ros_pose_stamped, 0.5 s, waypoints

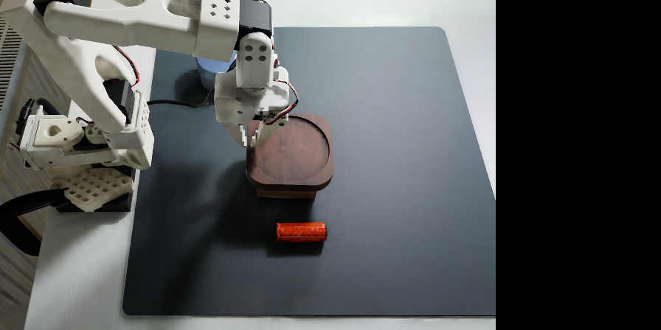R 165 -1 65, 0 2 -100, -100 3 0, 4. Camera 150 -281 476, 0 52 -85, 100 -1 0
pose: {position: {x: 0.1649, y: -0.0011, z: 0.0646}, orientation: {x: -0.696, y: 0.718, z: 0.007, w: 0.008}}
gripper: {position: 0.0043}

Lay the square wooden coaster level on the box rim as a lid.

pose: {position: {x: 0.1651, y: -0.0011, z: 0.0638}, orientation: {x: -0.696, y: 0.718, z: 0.006, w: 0.009}}
gripper: {position: 0.0193}
